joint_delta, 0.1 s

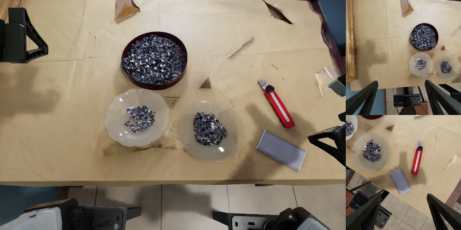R joints -40 71 61 -73 -27 -71, 209 -306 163, 36 28 -89, 55 -83 -4, 92. L joints 12 76 98 -85 7 10, 271 266 309, 46 -2 -89, -1 -100 2, 92. Camera 59 1 549, 40 3 -92, 4 -100 -2

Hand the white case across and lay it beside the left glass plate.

R452529456514462325500
